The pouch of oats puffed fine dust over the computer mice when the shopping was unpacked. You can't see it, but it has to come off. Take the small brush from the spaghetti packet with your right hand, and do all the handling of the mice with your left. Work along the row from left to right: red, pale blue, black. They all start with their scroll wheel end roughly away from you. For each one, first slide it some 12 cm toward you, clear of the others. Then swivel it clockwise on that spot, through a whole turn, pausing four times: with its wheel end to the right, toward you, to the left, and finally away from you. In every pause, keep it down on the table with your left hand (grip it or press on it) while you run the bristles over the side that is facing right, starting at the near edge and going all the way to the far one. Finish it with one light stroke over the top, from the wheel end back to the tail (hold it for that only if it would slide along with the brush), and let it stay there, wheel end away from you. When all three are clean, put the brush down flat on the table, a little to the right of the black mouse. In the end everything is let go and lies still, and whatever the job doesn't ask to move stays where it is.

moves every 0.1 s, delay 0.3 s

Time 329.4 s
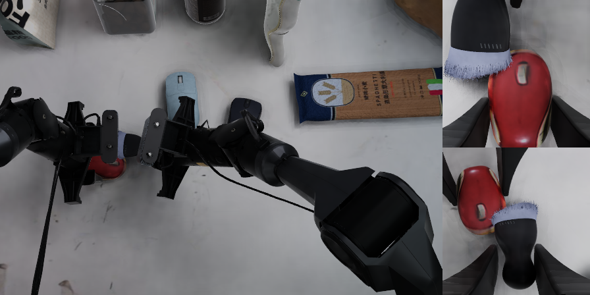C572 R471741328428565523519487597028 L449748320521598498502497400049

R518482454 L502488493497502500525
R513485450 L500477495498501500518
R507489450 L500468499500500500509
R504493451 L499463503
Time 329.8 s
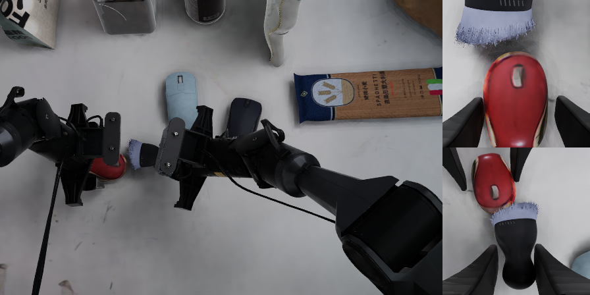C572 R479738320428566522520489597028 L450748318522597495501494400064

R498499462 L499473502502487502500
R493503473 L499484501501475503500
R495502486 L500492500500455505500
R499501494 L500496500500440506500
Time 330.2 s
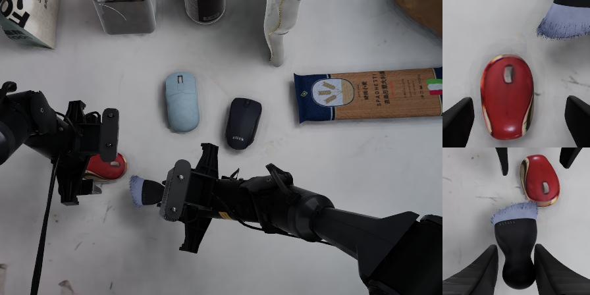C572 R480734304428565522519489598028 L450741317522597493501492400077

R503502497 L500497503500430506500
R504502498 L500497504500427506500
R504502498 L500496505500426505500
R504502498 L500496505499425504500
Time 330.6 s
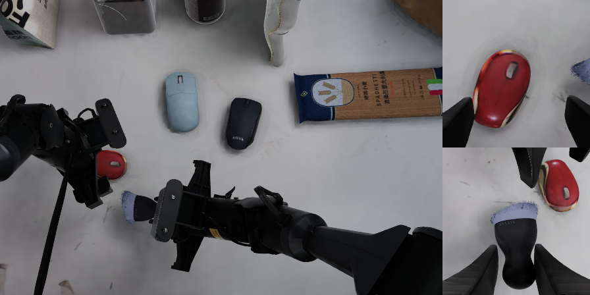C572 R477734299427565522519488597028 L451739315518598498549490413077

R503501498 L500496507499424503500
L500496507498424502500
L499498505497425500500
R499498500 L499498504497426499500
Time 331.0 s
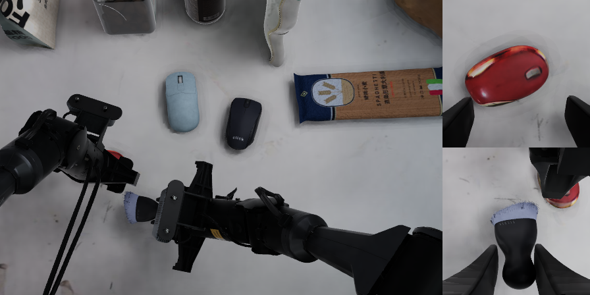C572 R478735299428565522519488597028 L451740316508600506597494477077

L499498504497426498500
L499498504497426497500
L498498504498430496500
L498498503499433496500
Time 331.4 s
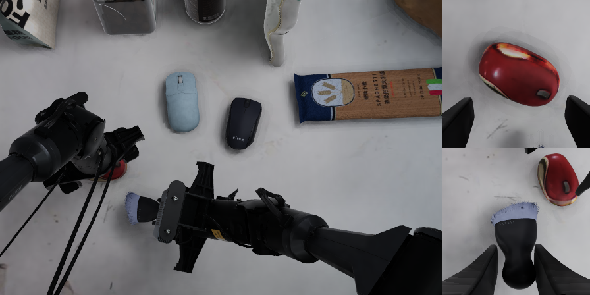C572 R478735299428566523520488597028 L450741317501600505581496558077

L498497503500452497500
L499497503501469498500
L499497503501485499500
L499497503501493500500
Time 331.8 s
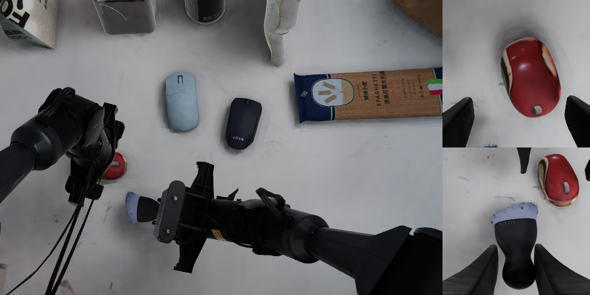C572 R478735299428566523520488597028 L450741316502600503520497598077

L498497503501496500500
L498496503502497500500
L498496504
L498496503
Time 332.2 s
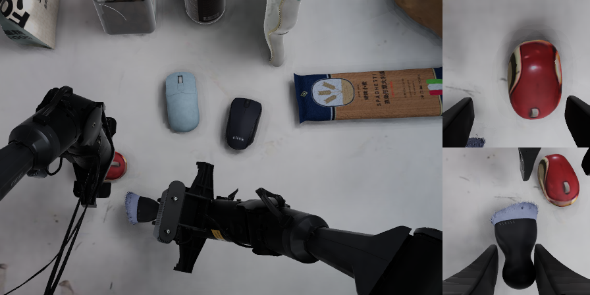C572 R478735299428566523519488597028 L450742316502600502502498600077

L498496503
L499497503
L500497503
L500497502
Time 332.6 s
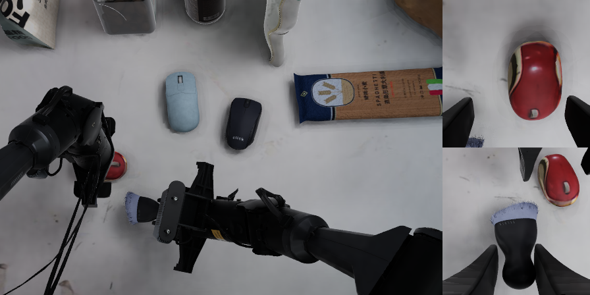C572 R478735299428566523519488597028 L450742316502600502500498600077

L500498502
L500499502
hold
hold
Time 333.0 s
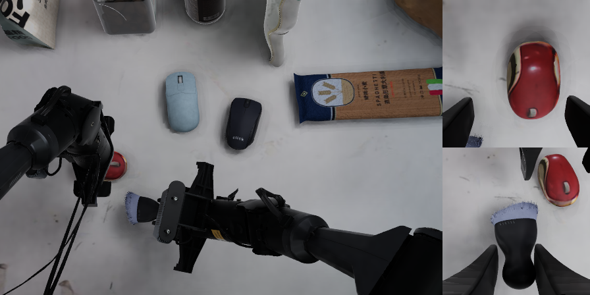C572 R478735299428566523519488597028 L450741316502600503499497600077

L497501505500499500500
L495502509500497500500
L494509510500497500500
L494518508499497500500
L497524504
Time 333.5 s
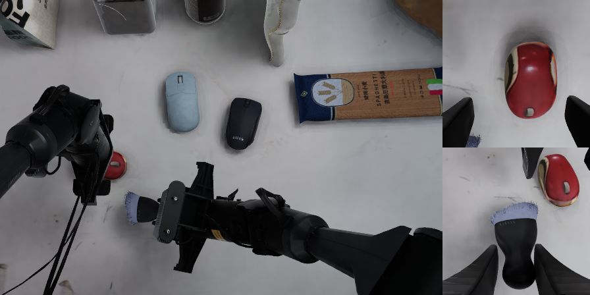C572 R478735299428566523519488597028 L449740317502600504498496600077

L499525502
L500519499
L499513496
L499509494498500501480
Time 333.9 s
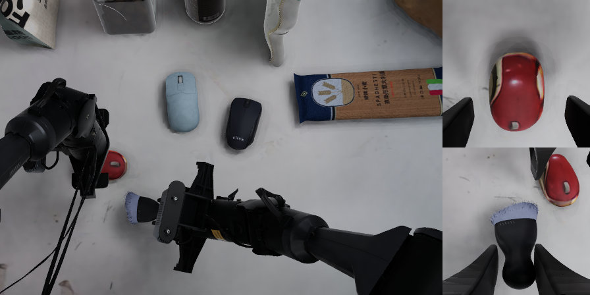C572 R478735299428566523519488597028 L448744320502600505495495600077

L499508494498500501480
L498507494497500501490
L499506496
L499503497
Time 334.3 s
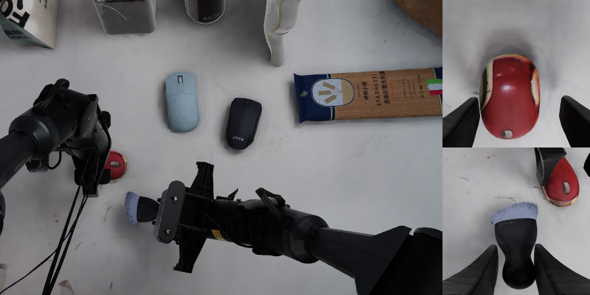C572 R478735299428566523519488597028 L448747321503600506494494600063

L500501498
L500501499500501500484
L500500500500501500484
L500500500500501500492
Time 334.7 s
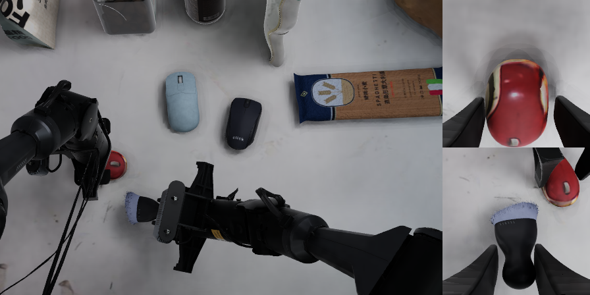C572 R478735299428565523519488597028 L447748320502600504494496600058

L500500500500500500492
L500500500500500500493
L501499500500509500490
L501498499500517500490
L502498498500537500490
L503498497501553500490
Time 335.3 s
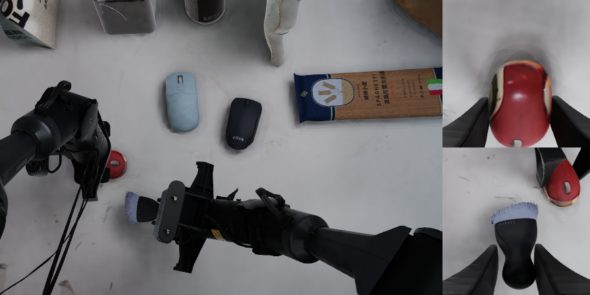C572 R478735299428565523519488597028 L447748320502600504495496600050

L504498496501565500490
L503498495501570500490
L505499495500573499490
L506499495500574500490
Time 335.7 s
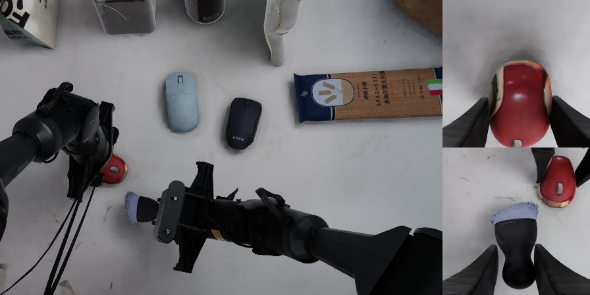C572 R478735299428565523519488597028 L448748319503600502535497594050

L506499495500564500490
L505500495500554499490
L503500496500534499490
L503500497500519499490
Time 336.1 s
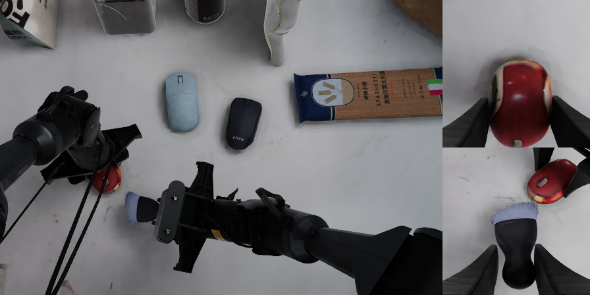C572 R478735299428565523519488597028 L449748319505600498592497540050

L503500498500508500514
L503500499500503500512
L503490499501502499508
L502481500
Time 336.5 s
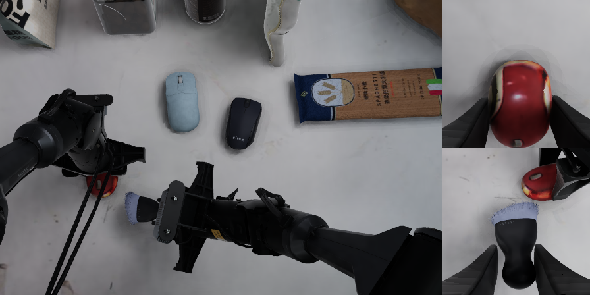C572 R478735299428565523519488597028 L450748318504600496600496503051

L500475501501500497500
L499473501500500494500
L494480505501500482479
L490487508501499471479
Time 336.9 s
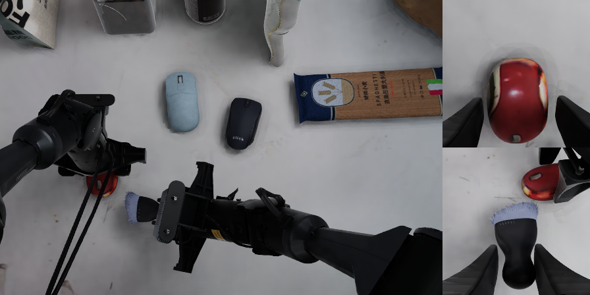C572 R478735299428565523519488597028 L450746318504600497600496501061

L490494508502499470467
L493497508503500473477
L498504506503501483489
L502512503501501491500
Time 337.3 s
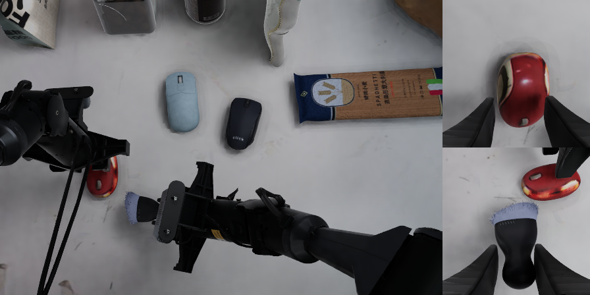C572 R478735299428565523519488597028 L447742319524597495597476501035

L503512501500500497500
L502508501
L501503502
L501502502
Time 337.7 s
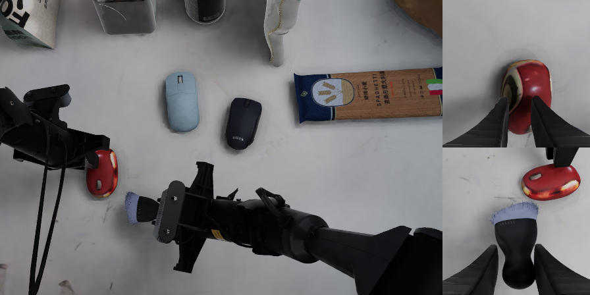C572 R478735299428565523519488597028 L446744320541591496591459500019

L501502502
L501502502
L501502502
L501502501
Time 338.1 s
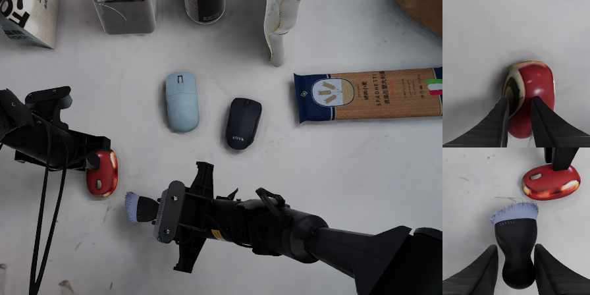C572 R478735299428565523519488597028 L446744320541591496591459500019

L501502500
L500502499
L500502499
hold
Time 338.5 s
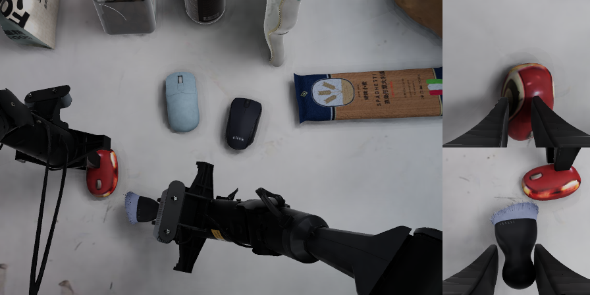C572 R478735299428565523519488597028 L446744321542591497591458501019

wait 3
R493506504
R485513507
R480516509
R479517509
R484512508499500500490
R489509506
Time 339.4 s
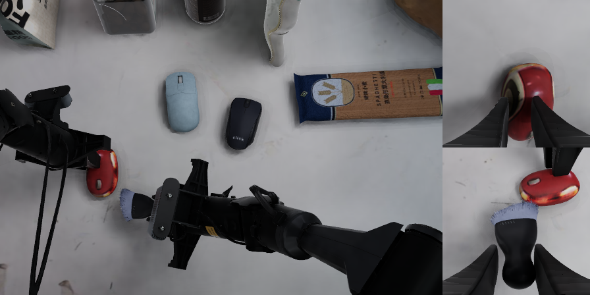C572 R475736300428565523520487597028 L446744321542591497591458501019

R498507507
R504507510
R506506513
R506506517 L500502499
